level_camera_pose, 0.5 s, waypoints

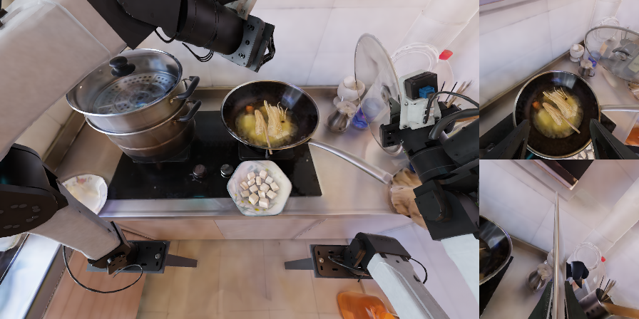R 336 254 306, 10 3 99, 84 -55 -6, 14. L 32 175 374, 58 52 63, 74 0 -68, 67. Camera 569, -1 85 53, 100 1 0
R584564326510503599584445494014 L508544343558552563574500432067

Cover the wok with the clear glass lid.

R551565333480486597532406493000 L508544343558552563574500432068
